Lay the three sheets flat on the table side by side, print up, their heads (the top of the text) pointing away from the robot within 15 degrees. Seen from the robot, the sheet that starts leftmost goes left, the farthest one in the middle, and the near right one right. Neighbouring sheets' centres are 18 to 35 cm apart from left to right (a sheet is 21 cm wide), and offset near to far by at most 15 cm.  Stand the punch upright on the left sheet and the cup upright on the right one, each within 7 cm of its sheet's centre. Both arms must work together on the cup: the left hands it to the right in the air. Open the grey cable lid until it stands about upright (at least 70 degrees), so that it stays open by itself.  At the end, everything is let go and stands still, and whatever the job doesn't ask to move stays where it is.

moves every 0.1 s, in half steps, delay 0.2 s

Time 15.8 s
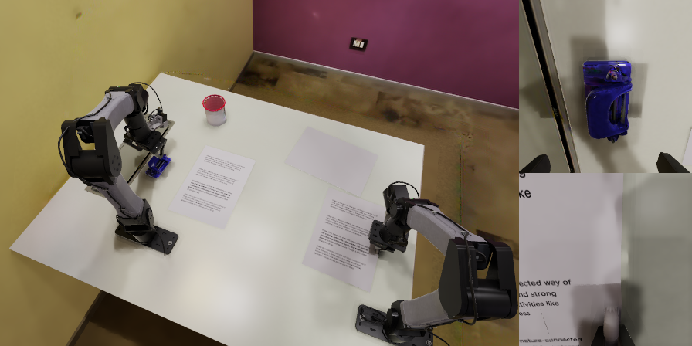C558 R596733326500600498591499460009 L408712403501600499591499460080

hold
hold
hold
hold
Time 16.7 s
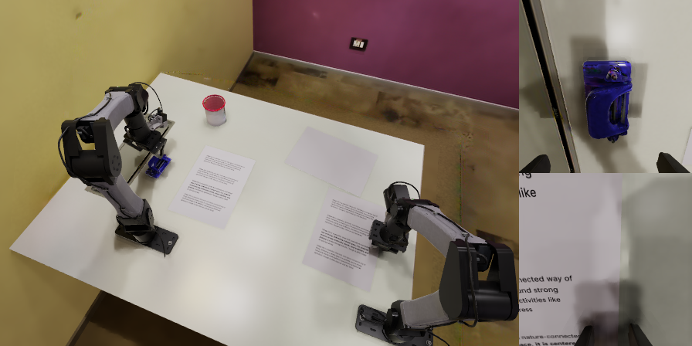C558 R596733326500600499591500460029 L408712403501600499591499460080

hold
R500472498
R500444500
R491432519500490500500
R484430540504480499500
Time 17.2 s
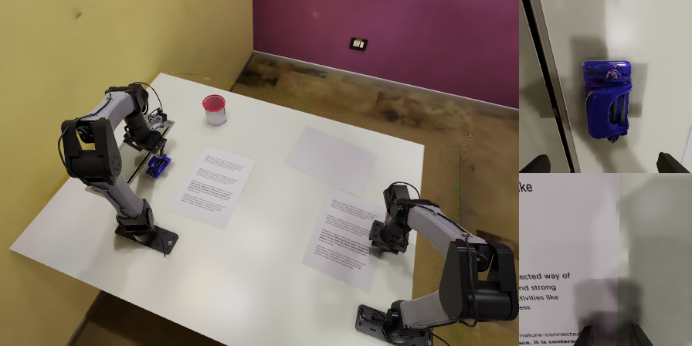C558 R596732325500600498591499460029 L408712403501600499591499460080

R472458555502466498500
R463482560498452498500
R460500567495446495500
R460506573497444495500
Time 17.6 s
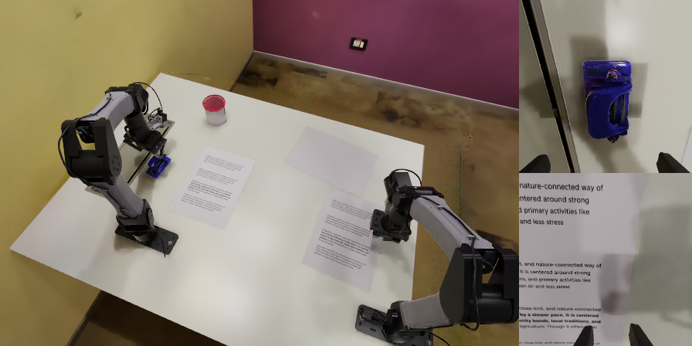C558 R593722332500600502595500467029 L408712403501600499591499460080

R461502579499442494500
R462502582501442494500
R464502582501442494505
R465504580499442492505
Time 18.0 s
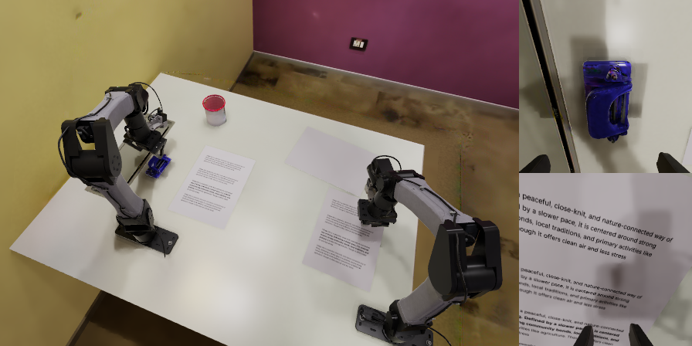C558 R585723345500600501600500496029 L408712403501600499591499460080

R465506578499440492500
R463506578499440492500
R463508576499440492500
R463508576499440492500
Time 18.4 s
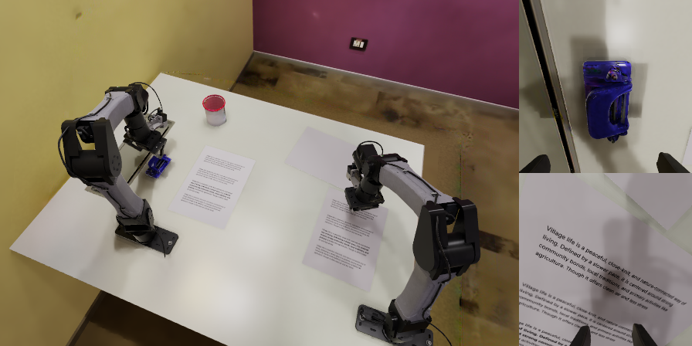C558 R579723357501600502597498523033 L408712403501600500591499460080

R461510575497440492500
R461512575497438492500
R462514573497438492500
R462516569495438491500
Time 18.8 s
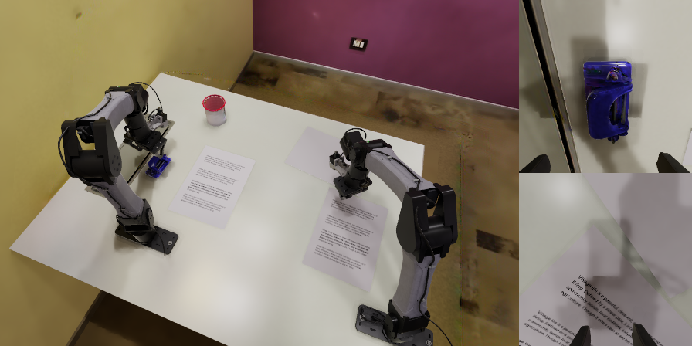C558 R573723371502600505588496548033 L408712403501600500591499460080

R476514543495454493500
R477516537495458493505
R479516531493460491505
R476516543495460493500
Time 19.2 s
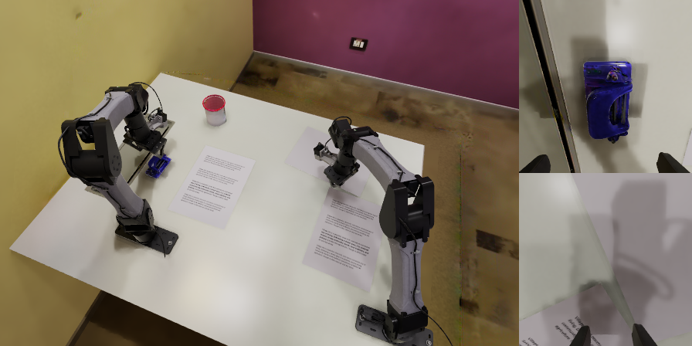C558 R568723380502600506574495567036 L408712403501600500591499460080

R480520528495470493500
R486522514493474493500
R488520512493476493500
R485520520495476493500
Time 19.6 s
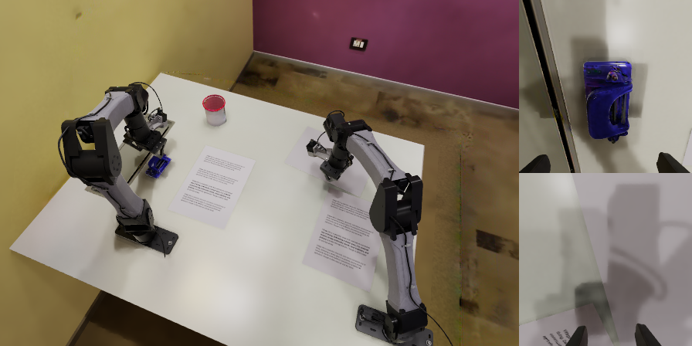C558 R566723386502600507565494576038 L408712403501600500591499460080

R485522518495478495500
R488524512495480495500
R488524511495482495500
R488522511495482495500
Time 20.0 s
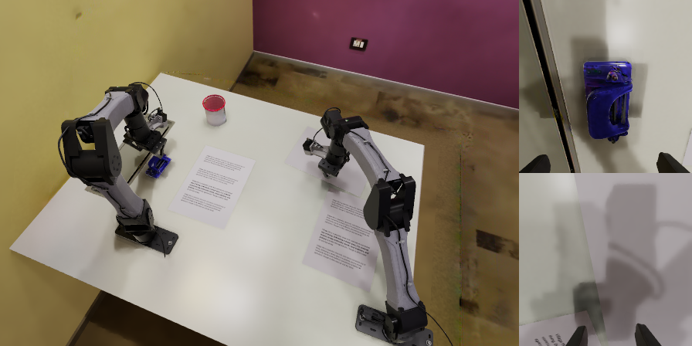C558 R564723390502600507558493581038 L408712403501600500591499460080

R486522512495482495500
R489524505495486495500
R493526495493490495500
R495526489491492495500
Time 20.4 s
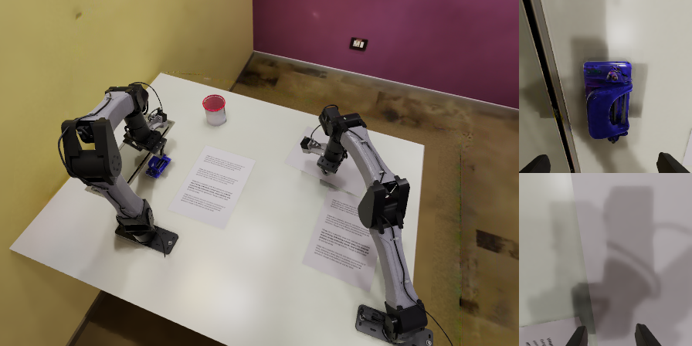C558 R563722393502600508553492584038 L408712403501600500591499460080

R497526494493492495500
R494524497495494495500
R494526499497494495500
R496522499496494497500
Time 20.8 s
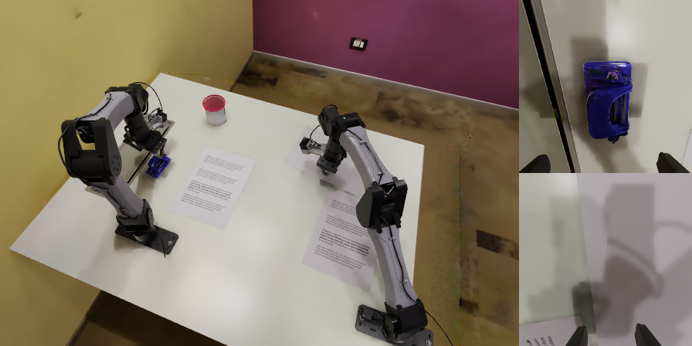C558 R563723392503600506552493585038 L408712403501600500591499460080

R498514502
R500508502
hold
R502496502
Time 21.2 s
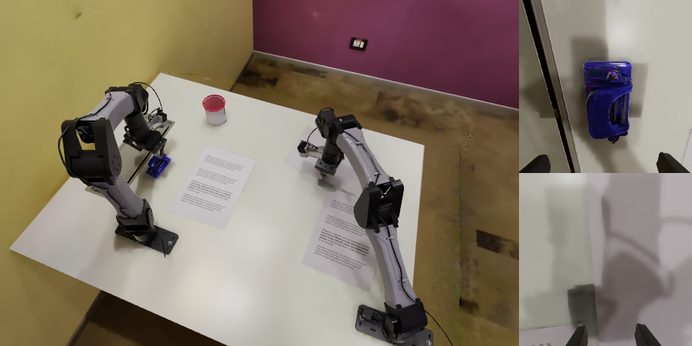C558 R562726392504600504549495587038 L408712403501600500591499460080

R502494502
R502494502
R502496500
hold
hold
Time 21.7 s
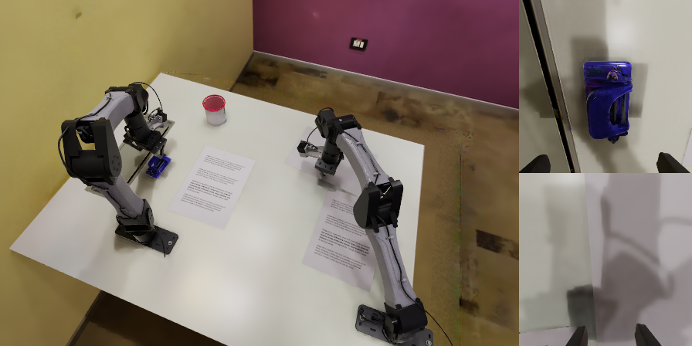C558 R562726392504600505549494587038 L408712403501600500591499460080

hold
R493518491495500503500 L502526498500498500500
R484538482489498505500 L505554497500494500500
R484542486491498507500 L507578493498492500500
R481526503501500508500 L508588487496490499500
R481520509505500509500 L507574493500492500500
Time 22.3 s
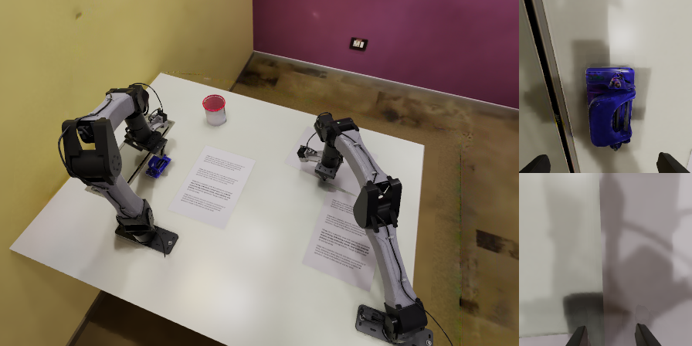C558 R563730389505600498549499587038 L408715404501600501592500460080

R480516513507500511500 L508562499502492500500
R480520511505500511500 L508554499502494500500
R480524511505500511500 L506552497
R481526509503500510500 L505548491
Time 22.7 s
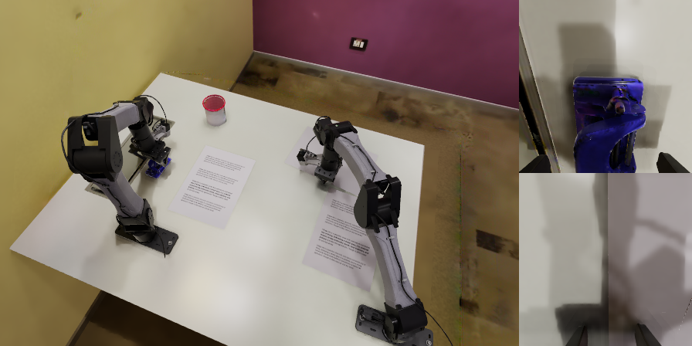C558 R563733388506600497549500587038 L408725403501600500593499463080

R481526509503500510500 L505538491
R481526509503500510500 L506536489
R481526509503500510500 L506538487
R481526509503500510500 L504542484
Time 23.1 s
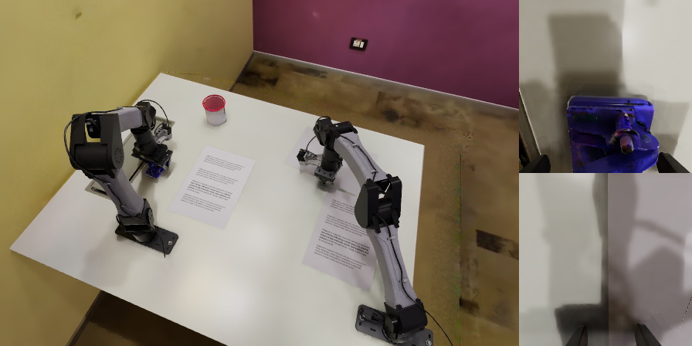C558 R563733388506600498549499587038 L408730404501600502593500464080

R481526509501500510500 L504544482
R481526509501500510500 L504536484
R481526509501500510500 L504532482
R481526509501500510500 L504528482
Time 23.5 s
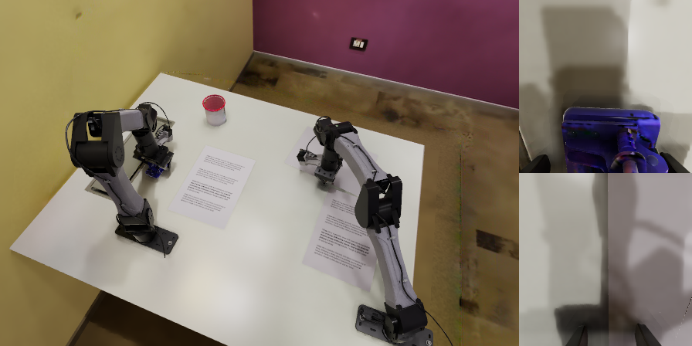C558 R563733388506600498549499587038 L409733404501600502593500464080

R481526509501500510500 L504524482
R481526509501500510461 L504520482496498499460
R481526509501500510461 L504518482496496499460
R474528500496498512483 L500518482496496501460
R477528503499498510491 L500518482496496501460
R477526503499498510491 L500518482496496501460
